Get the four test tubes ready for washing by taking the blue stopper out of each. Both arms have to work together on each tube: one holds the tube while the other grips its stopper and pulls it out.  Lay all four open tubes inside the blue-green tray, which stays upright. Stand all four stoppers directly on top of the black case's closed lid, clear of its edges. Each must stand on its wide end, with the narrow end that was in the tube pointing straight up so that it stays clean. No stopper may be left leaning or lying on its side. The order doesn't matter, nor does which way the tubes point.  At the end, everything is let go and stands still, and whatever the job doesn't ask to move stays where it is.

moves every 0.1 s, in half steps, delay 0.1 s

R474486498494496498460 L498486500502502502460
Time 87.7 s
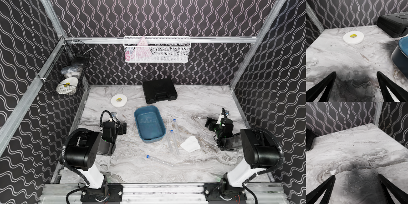C552 R600712379513546588597513479094 L444711375497543590600507500093

R446474493488492497460 L498470502502502502460
R448470495490492497460 L498470502502502502467
R442474497488492497477 L494462504506504506488
R439496492480494497487 L492462506506506508494
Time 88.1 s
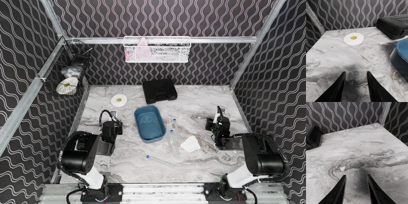C552 R592708378508549587598511484035 L444708375497541591600507500043

R427506486476492495500 L490458507509508510500
R421504487478492495500 L488454509511510511500
R425506486478494495500 L489456511513510513500
R429508488480494495500 L490462509511512513500
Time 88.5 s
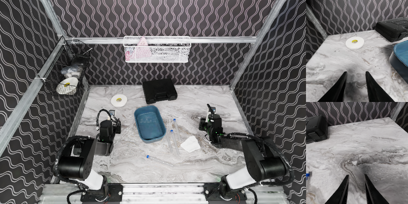C552 R578710376502559581599507492033 L442703375498538592599512498043

R427508488480494495500 L492462508513512515500
R427510486478494493500 L492458508515512515500
R429514486476494493500 L492460508517512513500
R427514484475494491500 L492458508517512513500
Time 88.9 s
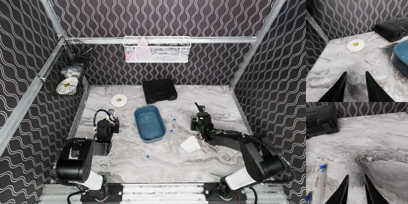C552 R564709375497565576600505500033 L441700375500535594598518494043

R427514484473494492500 L492456506519512515500
R439512484477496491500 L494460504517512513500
R445510483478496493500 L494462504517510513500
R453510483479498491500 L494466502517510511500
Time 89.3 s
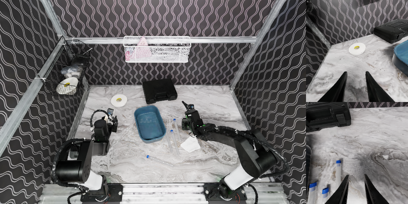C552 R551710374494573568600503506033 L439697376502530595597524491043

R455508487482498493500 L496468500515508511500
R461506488484498493500 L496470500513508509500
R471508488486500493500 L498470500512508507500
R477506489488500493500 L498472500512506507500
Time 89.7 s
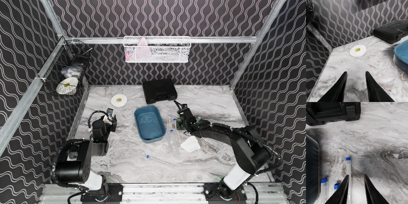C552 R544710372493578563600502509033 L439695376503527596595528489043

R479506491490500495500 L498474500510506505500
R486504493492500494500 L498476500510504505500
R486504495494500496500 L498476500508504506500
R484502495494500496500 L498476500508504506500
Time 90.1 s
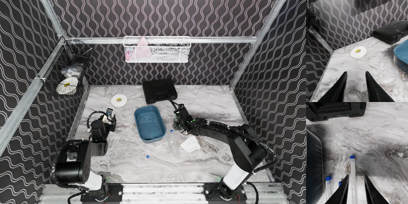C552 R541710371493580559599501510033 L438693376504525597595530488043

R482502495494500496500 L496476498508504504500
R482500497496500496500 L496480498508502504500
R488502497 L498484500506502504500
R494502498 L500486500506502502500
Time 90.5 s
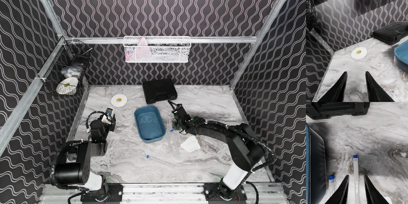C552 R538710371493581558599501512033 L438692376505523597594532488043

L500486500506502502500
L500486500506502502500
L498486500
L498490498
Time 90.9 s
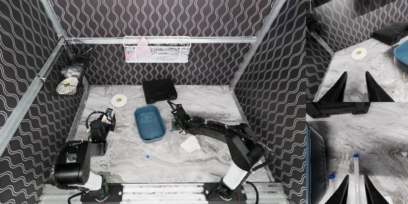C552 R538711371493582557599500511033 L438691376505522597594532487043

L498494498
hold
hold
hold
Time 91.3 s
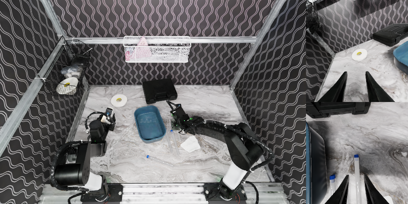C552 R538711371494582557599499511033 L438690376506521598594533488043

hold
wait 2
R500516500500494500500
R502532502500490500500
R502532502500488500500
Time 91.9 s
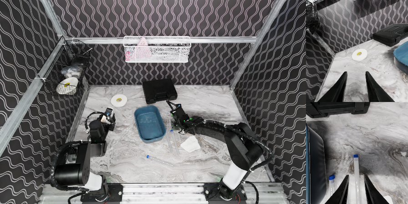C552 R538711371494581558599499511033 L438690376506521598594533488043

R504538498498490500500
R502536498498492502500
R504534500500494502500
R506532500
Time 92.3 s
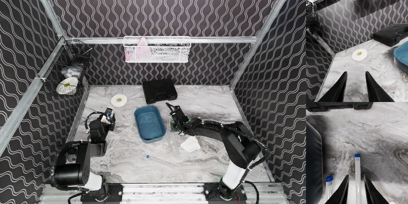C552 R537716371493582557599499514033 L438690376506521598594533488043

R506526500
R504522502
R506524500
R508528500
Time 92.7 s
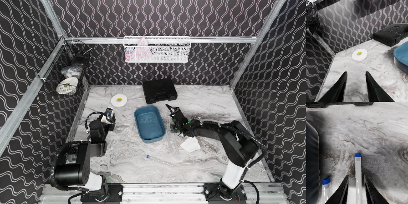C552 R537718371492581558599499515033 L438690376506521598594533488043

R508526498
R508520498
R508514498
R508510498
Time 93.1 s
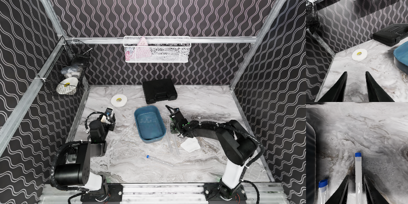C552 R537720371492581558599499515033 L438690376506521598594533488043

R508510498
R510512495
R508510498
R502504498
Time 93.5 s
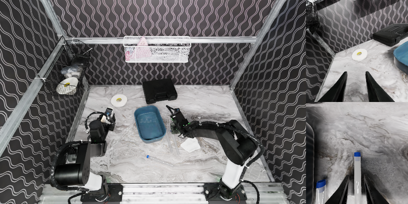C552 R538722371492582557599499515033 L438690376506521598594533488043

hold
hold
hold
hold
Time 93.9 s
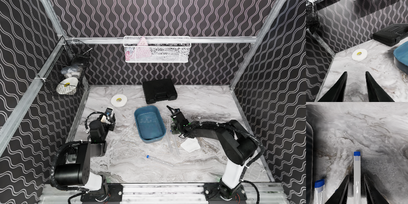C552 R538722371491582557599499516033 L438690376506521598594533488043

hold
R500500500500500500467
R500500500500500500467
R500500500500500500487
R500500500500500500488
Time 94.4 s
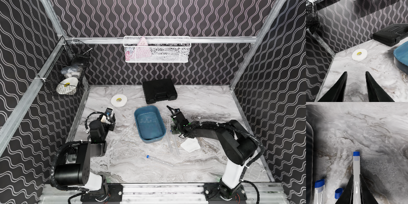C552 R538722371491582557599499516013 L438690376506521598594533488043

R500500500500500500488
R502500500500500500488
R490472499496500504490 L512496503504510506500
R478444499493500510490 L524494507509518512500
R476436499491500511490 L529492508511522513500
R462418502489502519490 L533492508513524515500
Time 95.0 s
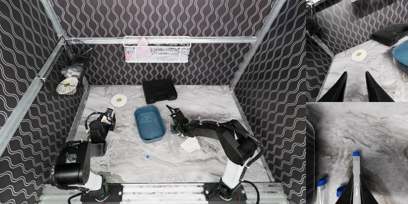C552 R536719371489583554598501517013 L440691377510520598592536483043

R456412497485502523490 L537484508515528517500
R450414493479502525490 L539482508517528517500
R445412487478502527490 L539480508519530519500
R443412481476500527490 L539480508519530519500
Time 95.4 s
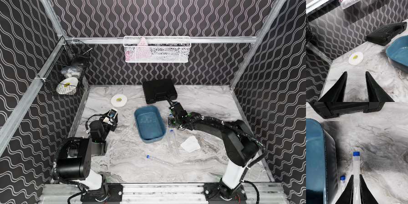C552 R529707373480585549598513516013 L444690377520516597586544475043

R443418477474500528490 L539478510521530519500
R440424475472500528490 L539474510523532519500
R436430474470498528490 L539472510523532519500
R436440474467498526490 L537468510523530519500
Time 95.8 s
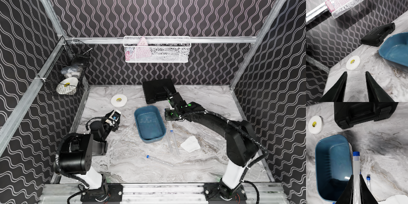C552 R520692374467584543594529515013 L449691377532513594578553466043

R432452472463498526490 L541468508525532521500
R426456470462498528490 L540474506527534520500
R436466470465498526490 L534480506523530519500
R428476470464498528490 L536480502525532521500
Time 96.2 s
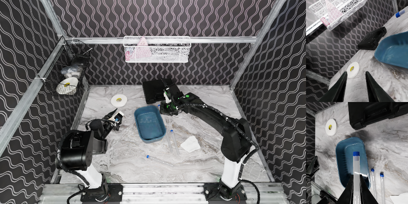C552 R510683374455583532589544511013 L453689377544508589568562461042

R420484471462498532490 L540474502527536522500
R404490476458498538490 L542476500529540524500
R400496476458496542490 L542480498529540524500
R424494476468496532490 L534486496523530519500
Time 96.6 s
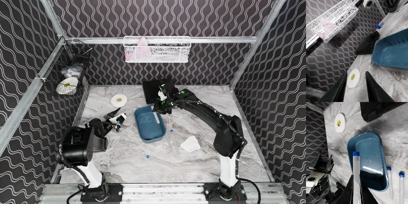C552 R498683373442579518581559502013 L458687377557503582554573459042

R429488482472498532490 L534490494523530519500
R431476486478498531490 L532490494521528517500
R429472492480498531490 L530492496521528517500
R435474492482498527490 L528492496519526515500
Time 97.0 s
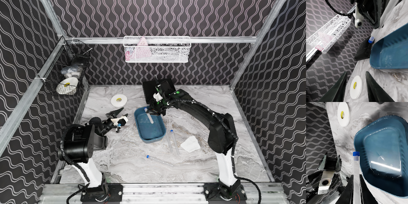C552 R490683371432573508573568494013 L462686376567500574543581461042

R443474491483498523490 L526494498517522513500
R451476491487498521490 L524496499515520511500
R457474490489496519490 L522498501513518509500
R465478492491496515490 L518500501508514508500
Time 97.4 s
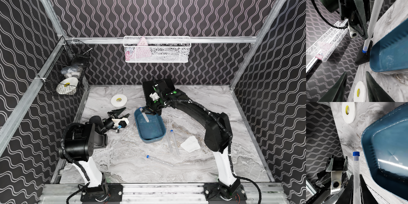C552 R485682371427568504567573489013 L464685375574499568535586464042

R465478492493496514490 L520500503506512506500
R467478492493498512490 L522500505506512504500
R467478492493498512490 L524500507504512504500
R469478492495496512490 L522502507504510504500
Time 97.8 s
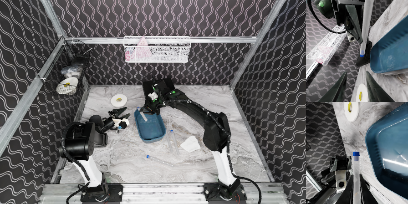C552 R482680371424565502564576487013 L465685375576499565531589466042

R473482492497496510490 L518502505502508502500
R480486493496496508490 L514504503500506502500
R482486493498498506490 L512504503
R482488493498498506490 L512504505
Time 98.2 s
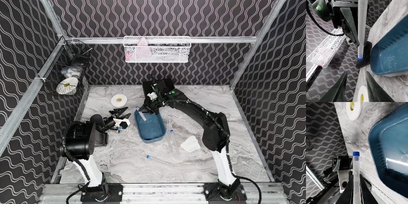C552 R481680371423563501563577486013 L466684375577498564529590467042

R484488493498498506490 L512504505498506500500
R486488495 L508504504496504498500
R490492497 L504506502
R496496500 L502506500
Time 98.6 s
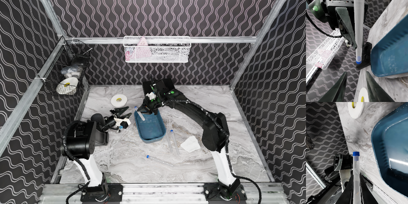C552 R479678370421561500561578486013 L468684376578498563529590467042

L502504500
hold
hold
hold
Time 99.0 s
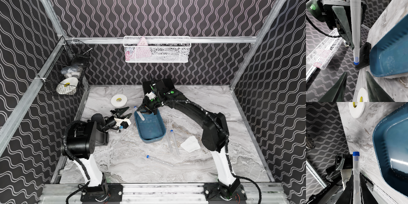C552 R479678370421561500560578486013 L468685376578499562529589465042

hold
L512496507
L525496515
L527496516
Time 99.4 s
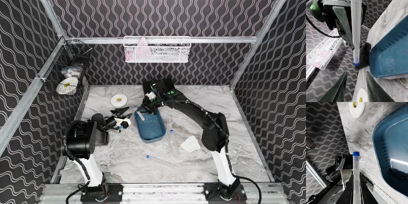C552 R479678370421561500560578486013 L470684376580499561528589465042

L521498519
L511502519498494500500
L509502520498492500500
L507500520500492502500
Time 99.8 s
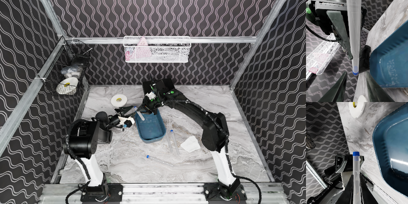C552 R479678370421561500560578486013 L474684377580499559528589464042

L503500516500492502500
L503500516500494502500
L503500516502494502500
L505500516502494502500
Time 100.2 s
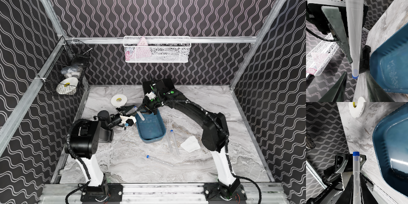C552 R479678370421561500560578486013 L476684379580499560528589463042

L503500514502494502500
L499500510502494502500
L494500508502494502500
L494500508502494502500
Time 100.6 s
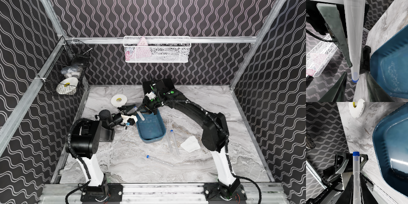C552 R479678370421561500560578486013 L477684379580500560528589463042

L494500508504494502500
L494500508504494502500
L494498506504496502500
L496496504
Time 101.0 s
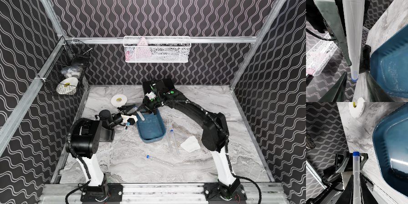C552 R479678370421561500560578486013 L477685380579500561528589463042

L498494502
L498496500
hold
hold
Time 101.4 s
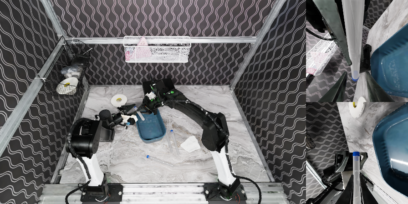C552 R479678370421561500560578486013 L477684380579500562528589464042

hold
hold
hold
hold
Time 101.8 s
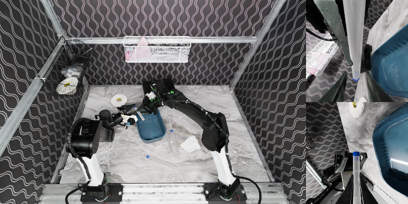C552 R479678370421561500560578486013 L477684380579499562528589465042

hold
L502500500498500500468
L502502500498500500468
L500500500498500500483
L500500500
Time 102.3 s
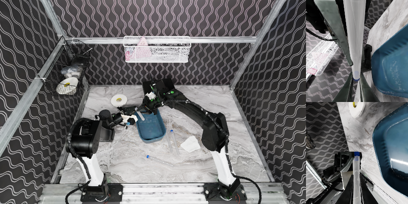C552 R479678370421561500560578486013 L477684380579499562528589465014

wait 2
R499492484496494500490 L487508511494492500506
R496486470492490502490 L475516519490484499500
R500476458488486505490 L459526526486476499500
R501466444484482509490 L442536533482468501500
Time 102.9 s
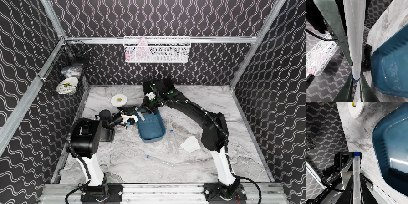C552 R479679370421561499561578486013 L477684380579500562528589465014

R504458434482478509490 L428544536480462501500
R508452425479476511490 L414552541476456501500
R507446419477474513490 L406556544474452502500
R507442413473474514490 L400562546472450502500
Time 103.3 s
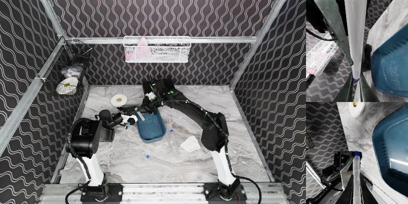C552 R479678370421561499561578487013 L476684381579500562528589465014

R520458427482476503490 L394566566466448496500
R535474440494478494490 L387570587459446492500
R533474440492480494490 L389570587459446492500
R530476436486482495490 L388572579460444494500
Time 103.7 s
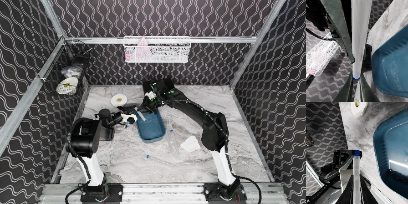C552 R480678371421562500562579495013 L477684383580500560528589463014

R526474428478484495490 L384572569462442496500
R524472426474486498490 L384572565464442496500
R524472426474486498490 L384570565466442498500
R524472426474488498490 L386568565468442498500
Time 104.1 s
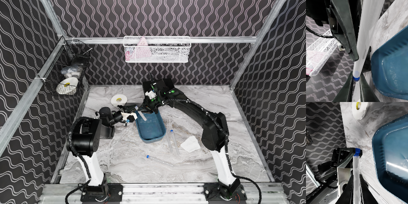C552 R481679370422563498563578496013 L474686385577503563531586458014

R533488446487490491490 L405558584466448494500
R533506484511496485490 L484520577475476487500
R528526504519500483490 L532490564487496485500
R535552522527502476490 L544488562485502481500
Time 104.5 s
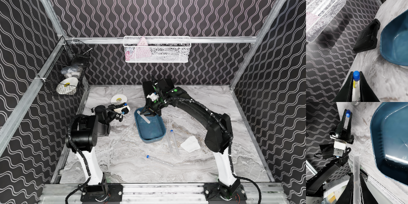C552 R485676362425566491566575495013 L458695400556514582546577455014

R544560533532504472490 L548496561481502479500
R542548536535504474490 L547496553483504481500
R544536541539506476490 L553494557483504479500
R549532547543506475490 L558494559481502477500
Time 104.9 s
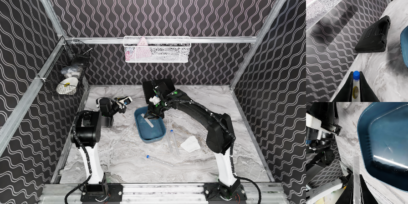C552 R491685363434575496575566502013 L461695411553518583555567450014

R543526548541506478490 L555492553483504479500
R537526552543506475490 L561492553481502477500
R531526554545506473490 L563494556479500475500
R529522548539506476490 L561494549483502479500
